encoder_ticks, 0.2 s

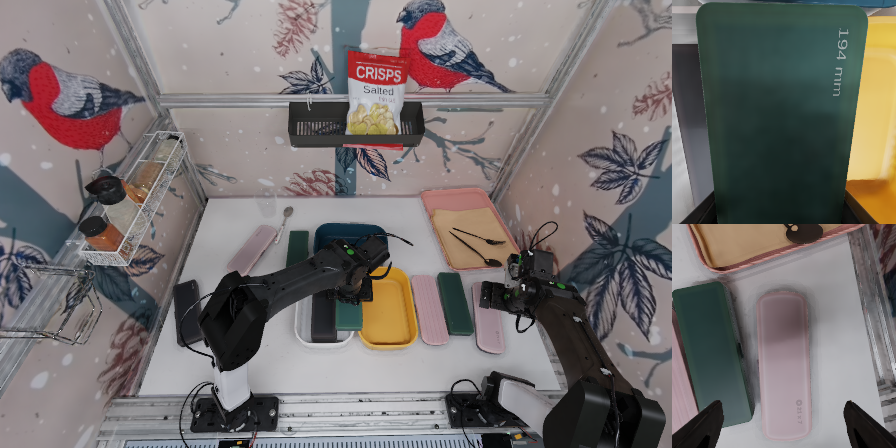R joints -17 61 43 -48 2 -1, 233 -380 121, 37 -14 -92, -28 -96 3, 90. L joints -51 104 85 -60 -9 -49, 256 29 126, 22 -4 -98, -3 -100 3, 69. Camera -128 74 882, 64 -1 -77, -2 -100 1
1857,2747,2539,1507,2073,2036,90,1463,3234,3012,1360,1947,1494,69

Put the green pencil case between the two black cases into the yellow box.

1804,2795,2510,1567,2022,1963,91,1421,3317,3130,1306,1923,1437,28
